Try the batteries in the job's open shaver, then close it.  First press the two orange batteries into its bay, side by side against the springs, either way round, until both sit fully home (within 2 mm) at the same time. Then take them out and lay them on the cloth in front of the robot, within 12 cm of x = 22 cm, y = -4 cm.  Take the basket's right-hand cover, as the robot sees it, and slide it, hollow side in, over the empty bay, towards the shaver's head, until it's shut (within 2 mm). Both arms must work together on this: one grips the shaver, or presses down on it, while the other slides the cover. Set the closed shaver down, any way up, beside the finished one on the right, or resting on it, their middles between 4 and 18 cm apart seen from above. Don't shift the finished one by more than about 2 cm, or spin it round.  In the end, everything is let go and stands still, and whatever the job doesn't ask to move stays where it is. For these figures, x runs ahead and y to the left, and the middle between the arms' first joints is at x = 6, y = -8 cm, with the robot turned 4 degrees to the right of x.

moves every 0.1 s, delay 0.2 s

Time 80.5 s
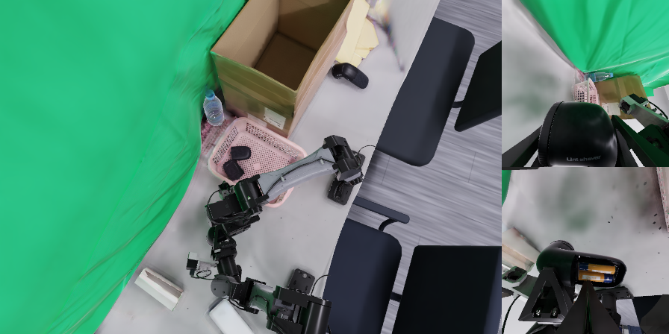C574 R488766274483596476588526539000 L473773275472518594518405524076

R504509508509458504523 L497525491493493492490
R502511507511440510516 L496527491493492491490
R500512506511431512500 L497527491493493491490
R499512506512426514500 L497526492494493491490
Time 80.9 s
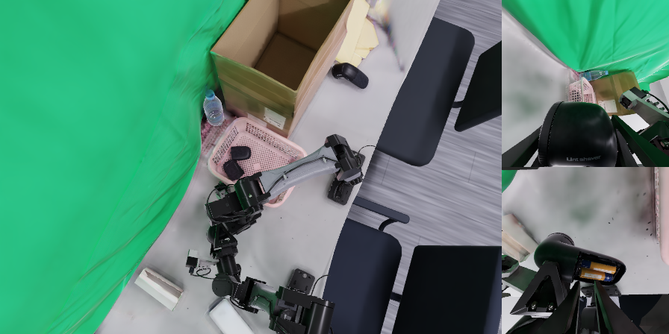C574 R490763274485596475577527558022 L474771276474515595522405521076

R498512505512424515500 L498523493495494492490
R497512505512422516500 L499518496496496494490
R496512505512422516500 L499512497497498495490
R496512506508447515500 L499506499499499497490
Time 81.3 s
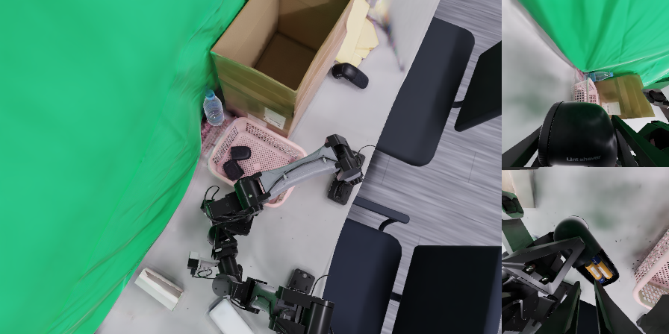C574 R491764275487596475516527595022 L474775275471520594517405526076

R497513507503472513500 L500502500
R498513507498493512500
R493506505493503514500 L500498500
R486499502493505513500 L500497500
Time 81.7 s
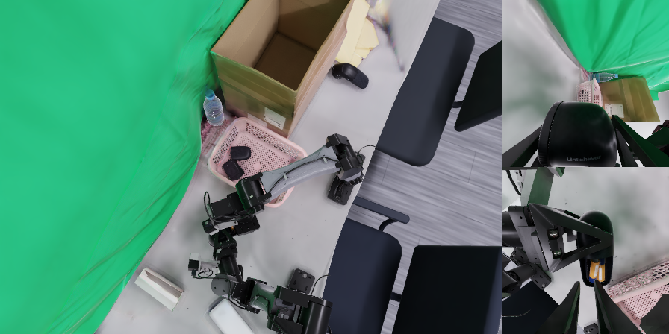C574 R493767276489596475465520592022 L474778274470524592512405528076

R482498501494505510500 L500497500
R483501500496505506500 L500497500
R488505502498504503500 L500497500
R491506503498504501500 L500497501
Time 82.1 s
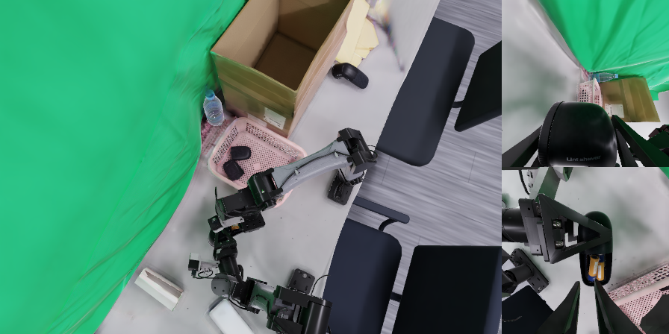C574 R493766277479593471463520591022 L474778274470524592512405528076

R492506503498504501500 L500497501
R494506503499504500500 L501497501
R496504501 L501498501
R498502499
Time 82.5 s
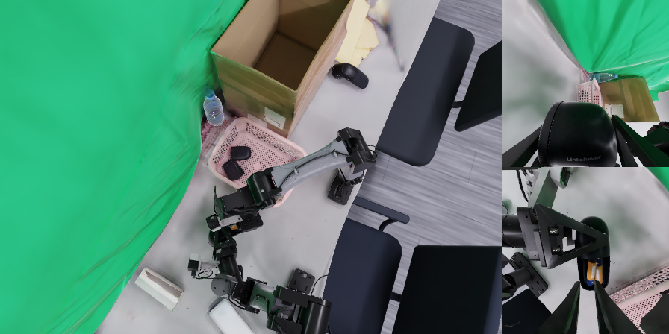C574 R492766277477593470465521591022 L474778274470523592513405528076

R499503500
R499503500
R500503500
R500503500
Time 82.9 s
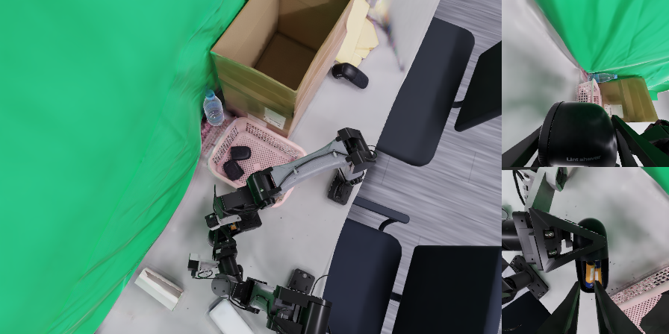C574 R491767277476592470466521592022 L474777274470523593513405528076

R500503500
R500503500
R500503500
R500503500
R500503500
R500502500
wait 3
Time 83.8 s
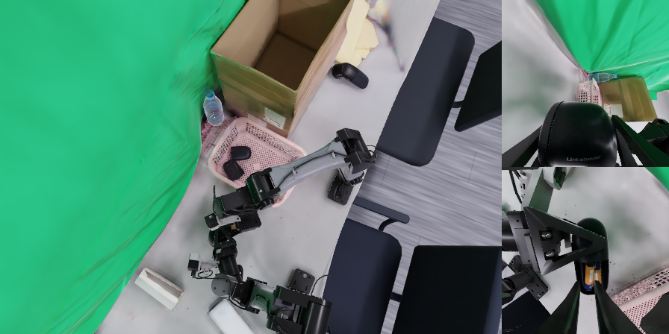C574 R491767277476592470466521592022 L474777274470523593513405527076

hold
R497500500500501500500
R494502500500502500500
R491504499500504500500
R488503499499505501500
R488501499499505502500
R487499498499504503500
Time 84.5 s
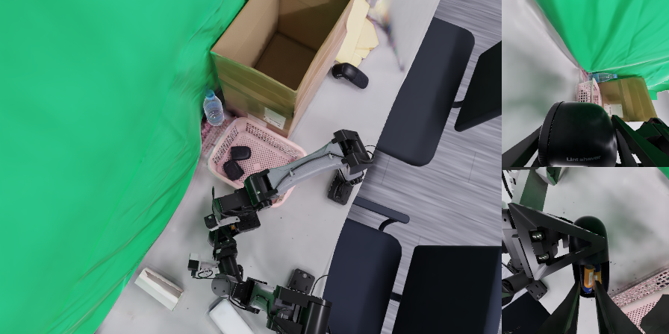C574 R491770277478593471468522592022 L474777274470523593513405527076

R488499498499503504500
R489501498499502504500
R491502498500502504500
R493505498500501503500
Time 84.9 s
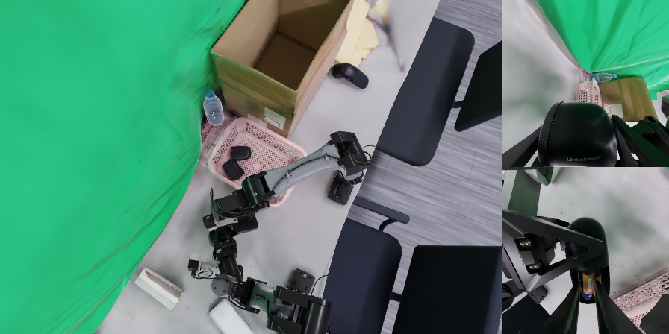C574 R489771276478593471471522593022 L474777274470523593513405527076

R495505499
R497505500
R498505501501501501486
R499505501501501501486
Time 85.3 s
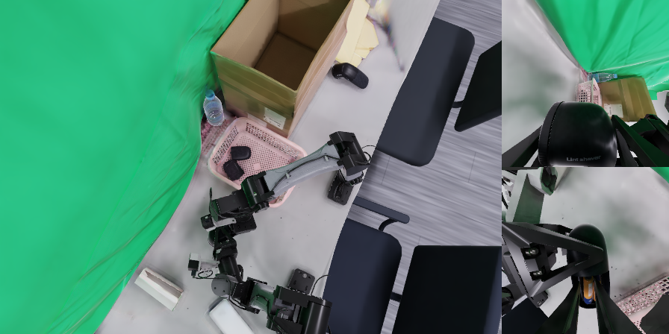C574 R488771276476592470471523593022 L474777274470523593513405527076

R499505501501501501492
R499505501501501501495
R499505501501501501495
R499504501501500501495
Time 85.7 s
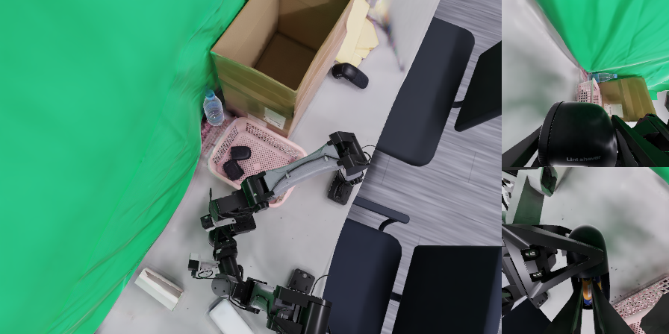C574 R487771276476592470471523593013 L474777274470523593513405528076

R500502500
L499497501
L499497501
L499497501
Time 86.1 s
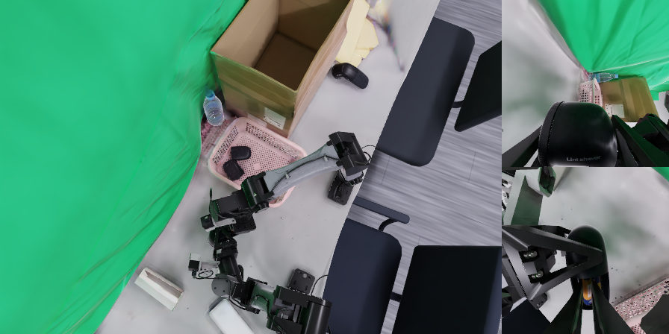C574 R487772276475592470471523593013 L474778274470524592513405528076

R499501502 L499497501
R500501502 L499497501
L499497501
L499497501
L499497501
L499497501
R501498502500501502490 L500497501
R502496503499501504490 L500497501
R503494503498501506504 L500497501
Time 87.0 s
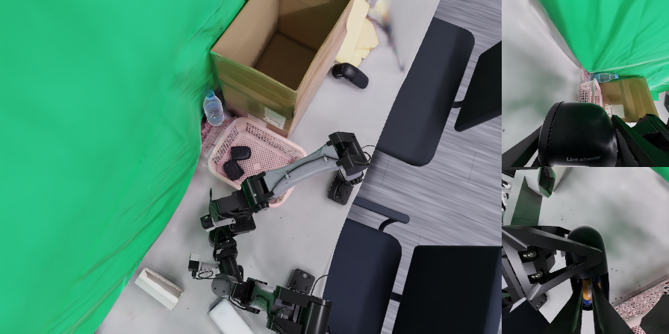C574 R487772276475592470471523593013 L474778274469524592513405529076

R504493503498500507500 L499497501
R504493501498497505500 L499498501
R504494500499493504490 L499498500
R504496499500490503490 L498498500
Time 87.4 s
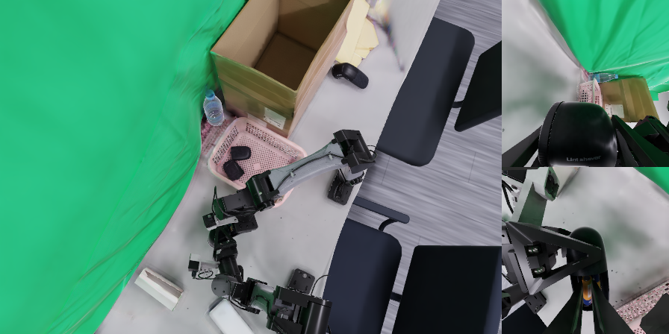C574 R487772276469590468470523593013 L474778274470523592512405528076

R505496499500487503504 L499498500
R505497499501489501500 L499498501
R505499499501491498490
R505499500501494497490
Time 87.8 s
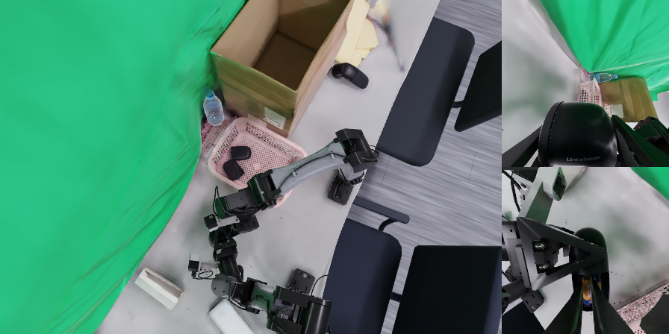C574 R487771275469589466464522591013 L474778274470523592512405528076

R504499500501495497504
R505499500501496497500
R505500500501496496500
R505500500501496496490
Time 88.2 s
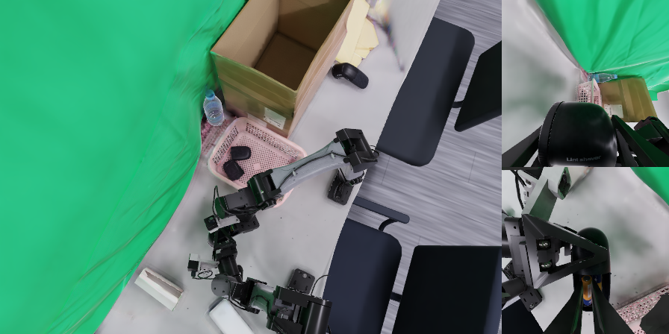C574 R487771275469589466461521590013 L473777274470523593513405528076

R505500500501496496490
R506501500500497497504 L500502499
R506501501500498497500 L500503499
R505501501 L500502499
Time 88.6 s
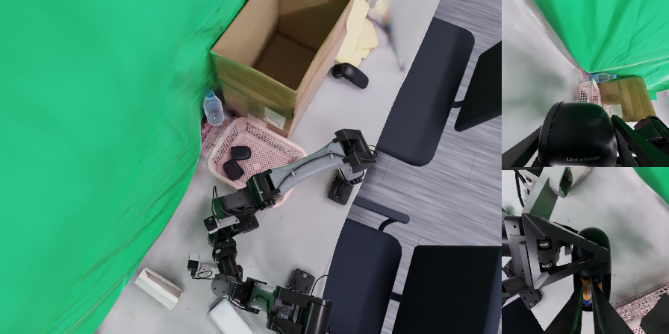C574 R487770275470589466460521589013 L473777274470522593513405527076

R503501501500499498490 L500503499
R502501501 L500503499
R502501501500500499504 L499503499
R502501501 L499503499
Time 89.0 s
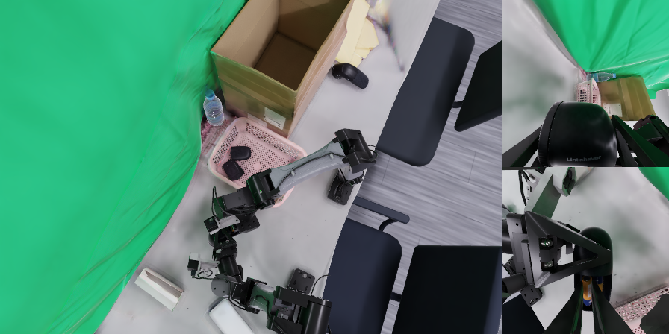C574 R488770275472589465458521588013 L474777274471522593514405527076

R502501501 L499503499
R501501501500501499490 L499503499
L499503499
R501501501500501500504 L499502499
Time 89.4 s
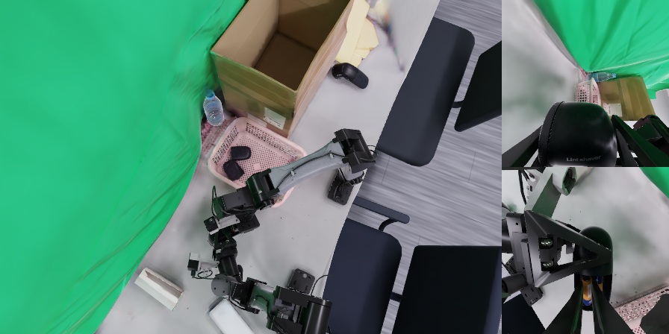C574 R488770275472589465458522588013 L474777274471522593514405527076

L499502499
L499502499
R500501500500501500490 L499502499
L499502499
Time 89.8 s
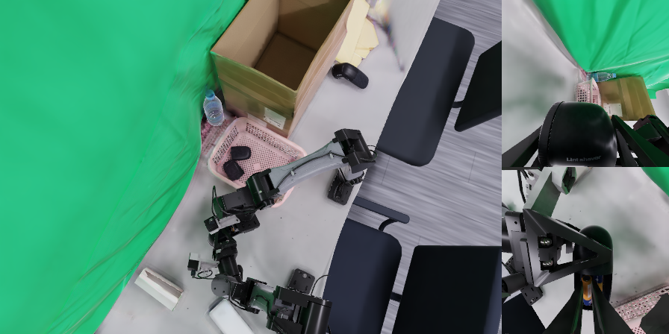C574 R488770275472589465458522588013 L474777274471522593514405527076

R500501500500501500504 L499502499
L499502499
L500502499
R501501500500500500490 L500502499
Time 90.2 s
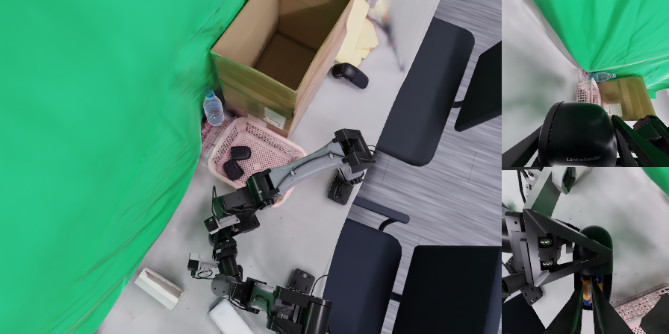C574 R488770275472589465458522588013 L474777274471522593514405527076

R501501500500500500514 L500502499
R501501500501500500505
hold
R498497500500500501495
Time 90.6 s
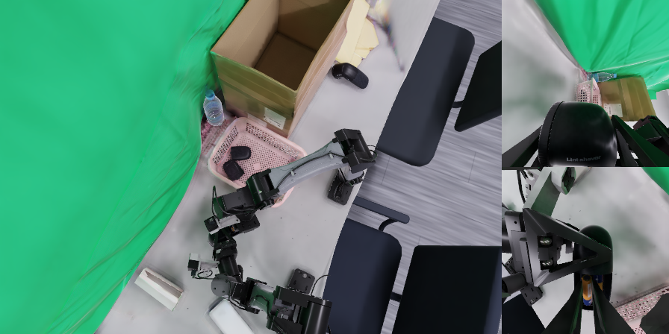C574 R489771275473590465459522588018 L473777274470523593513405527076

R497496499 L502500500
R497496499 L502499501
R497496499 L503499501
R496494499 L503500501
R494491499 L502500500
R493490498 L502499501
R492489497 L503500501
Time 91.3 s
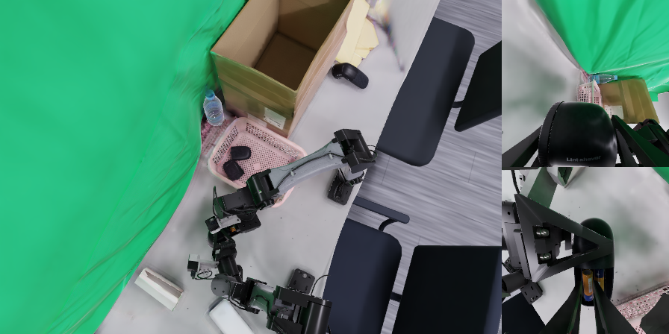C574 R489772276474590465459522588017 L473777274469523592512405528076

R492490497 L503500501
R493492497 L502500500
R493493498
R492493498
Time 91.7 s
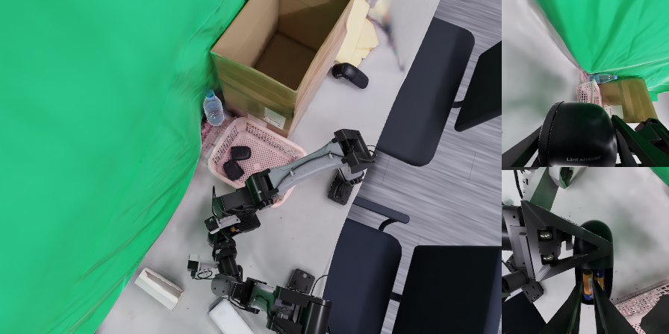C574 R489771276475590466459522589017 L473777274469523592513405528076

R492493498499500503494
R493494498499500503494
R496496498
R497497499
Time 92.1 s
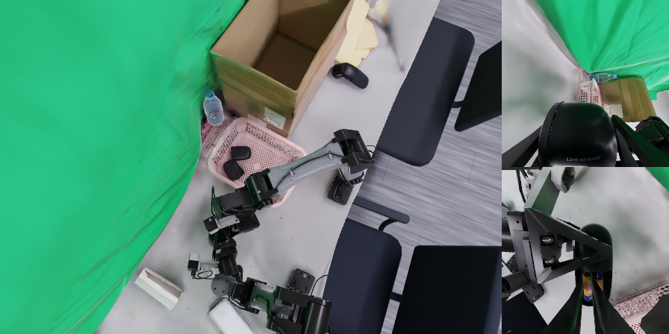C574 R488770275474590465459522588013 L474777274470523593513405527076

R497497499
R497498499
R498498499
R498499499
R498499499
R498499499
R498499499
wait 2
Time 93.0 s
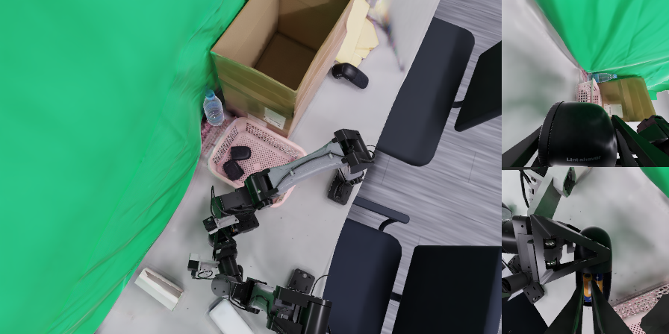C574 R488769275473590465459522588012 L474777274470522593513405527076

hold
hold
hold
R500502500
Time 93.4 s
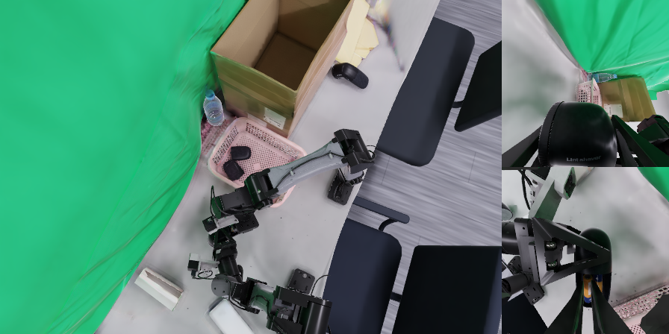C574 R487769275473590465459522588012 L474777274470522593513405527076

R499505499
R499508499
R499512498
R501517498
R503522499
R505525499502500497500
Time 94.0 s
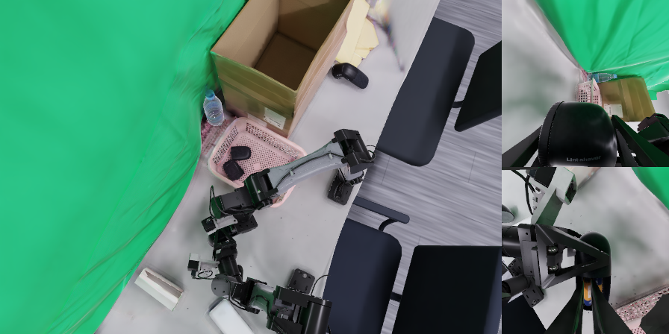C574 R486769274471589464458522588012 L474777274470522593513405527076

R506526498502500497500
R506525498502500496500 L500498501
R506526498502500496500 L500497501
R507528498502500496500 L500496502
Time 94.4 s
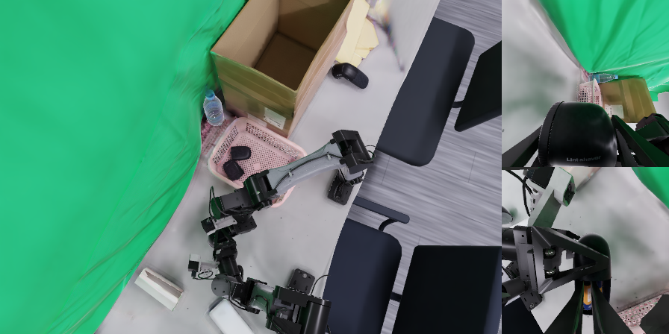C574 R485770274469588464458522588012 L473778273469523592512405528076

R508530498502500495500 L501496502
R508532498502500495500 L501495502
R509533498502499495500 L501494503501502502490
R509533497503499495500 L502493503501502502490
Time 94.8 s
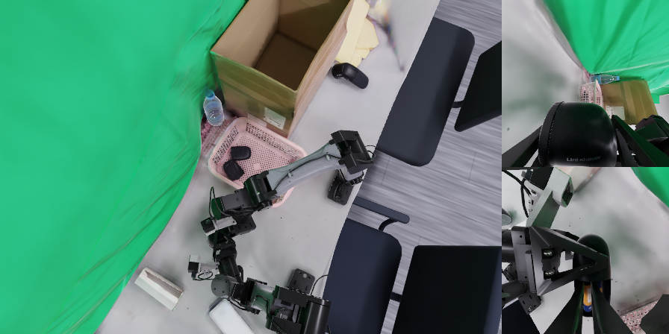C574 R485772274468588463459522588012 L473779273468525591510405529076

R510531498503499494500 L502492503502503503490
R510530498503499494500 L502491504502503503490
R510529498503499494500 L502490504502503504490
R510529498503499494500 L502491504502503503490
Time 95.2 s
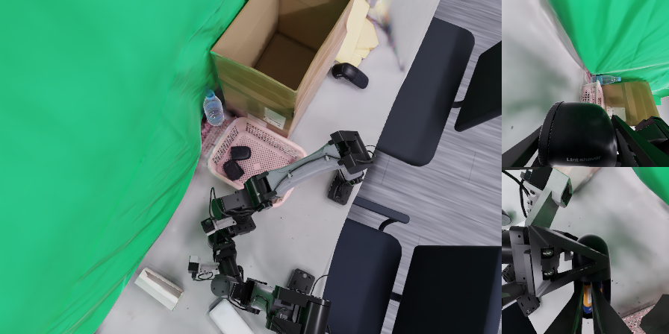C574 R484773274468587463459522588012 L473780273467526591509405530076

R510529498503499494500 L502491503502503503490
R510529498503499494500 L502491503502503503490
R510529498503499494500 L502491503502503503490
R510529498503499494500 L502492503502503503490
R510529498503499494500 L502492503502503503490
R510530498503499494500 L502492503502503503490
R511520501503499494500 L502492503502503503490
R511511503503499495500 L502492503502503503490
R512502505504500495500 L502492503502503503490
R513493507504500495500 L501492503502503503490
R513493508503500495500 L501494503502502502490
R512495508503500496500 L500498501
R511498508503500497488 L498503500
R511499507503500497488 L497506498498497498490
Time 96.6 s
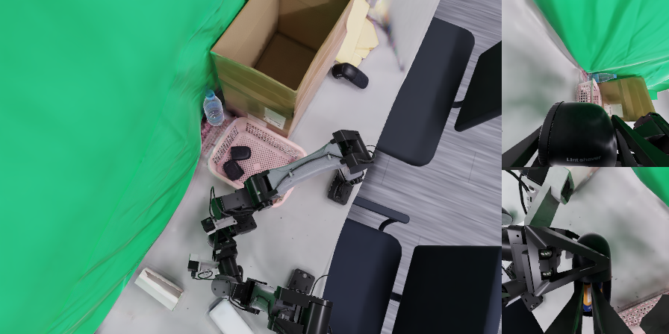C574 R486770274470588464459522589012 L474777274470522593514405527076

R511500506502500498490 L496507498498497497490
R511501506502500498490 L496507498498497497490
R511504505502500498490 L496507497498496497490
R512509504502500497490 L496508497498496497490
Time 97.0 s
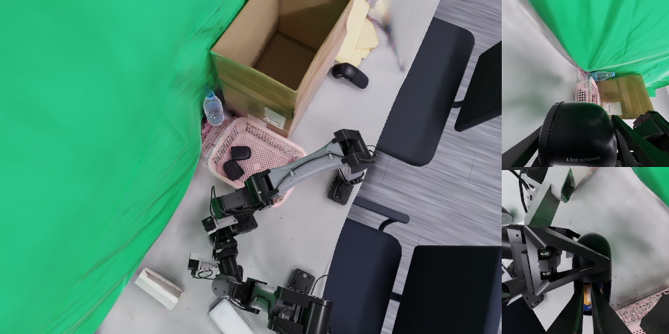C574 R486769274470588464460522589011 L474776274472521594516405526076

R512514503502500497490 L496508497498496497490
R512518503502500497490 L497508497498496497490
R513523503502500497490 L497508497498496497490
R514528502502500497490 L497507497498497497490
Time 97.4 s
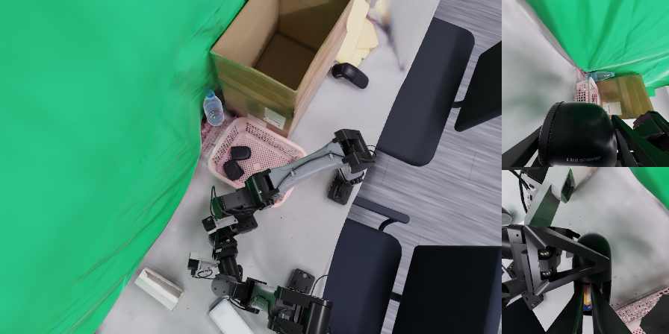C574 R486769275469588465460522589011 L474776274472521594516405526076

R516532502502500496490 L498505497499498498490
R518536501503500494490 L499502498
R519538501504499493490
R521541501504499492490 L501497500
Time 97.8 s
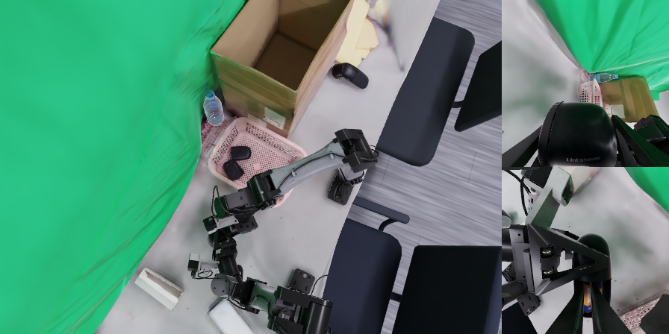C574 R485771274465586463459521589010 L473778274469524592513405529076

R522539502504499491491 L502495501
R523535502505499490500 L502494501502502501490
R524534503505499489500 L503491503503503502490
R524533504505499488500 L503491503503503502490
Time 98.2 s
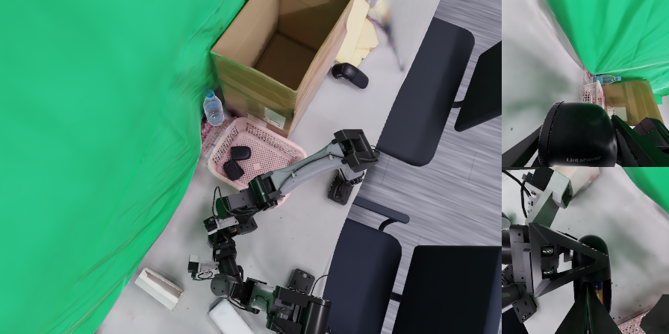C574 R484773274462585462459521589000 L473780273467526591510405531076

R523522505505499488500 L503492503503503502490
R521510507505499488500 L503492503502503503490
R521500510506499486500 L503492503502503503490
R520493512507498484500 L502495502501503503490
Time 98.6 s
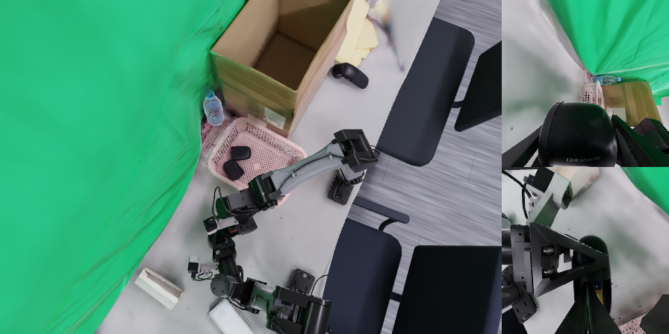C574 R484773274462585462459521589000 L473779273467526591509405530076

R521492517509497480500
R522492520511495476500 L498509498497498498490
R520497519504517473540 L496514496495495496490
R520502517498539472540 L496516496495495495490
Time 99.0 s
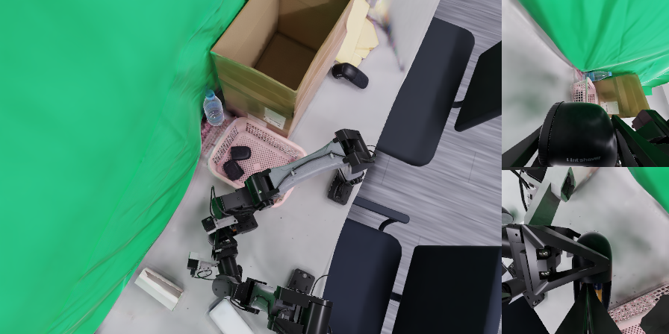C574 R486767275472590466460521589000 L474773275473518595518404523076

R521507512493558471530 L496517495495495495490
R518508509490568470505 L496517495495494495490
R514507507489573471500 L496515495496495495490
R511506507489576471500 L497513496496496495490
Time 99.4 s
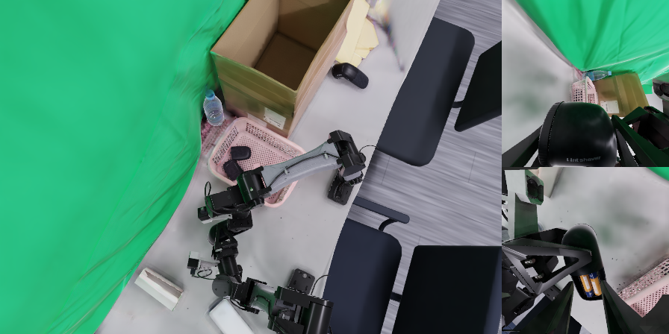C574 R488765277481594470496529596042 L474774275473518594518405524076

R511506506488578471500 L499510497498497496490
R510506506488579471500 L499507498499498497490
R510506507491557479500 L500503499
R510507509495536487500 L501502500
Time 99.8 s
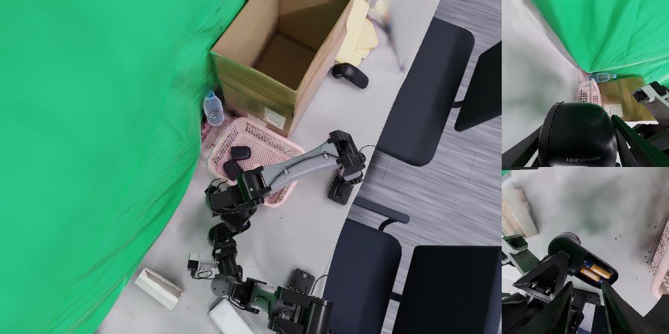C574 R488765277480594472564534569043 L473777274470522593514405528076

R511508510498518493500 L502502500
R512509510500509497500 L502502500
R511506509500505499500
R508502508500503501500
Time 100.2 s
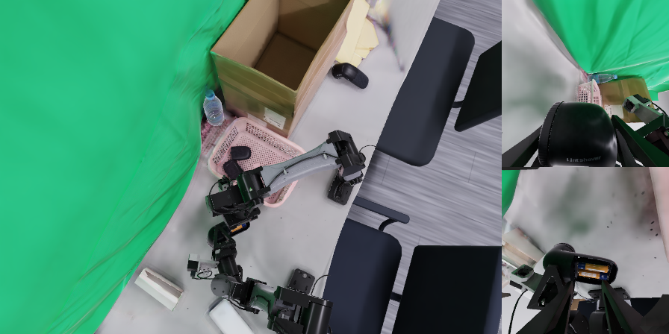C574 R488767278482594473587529540043 L473777274469523592513405528076

R506500507 L500497501
R506502506 L500497501
R507502506 L500497501
R508500507 L500497500
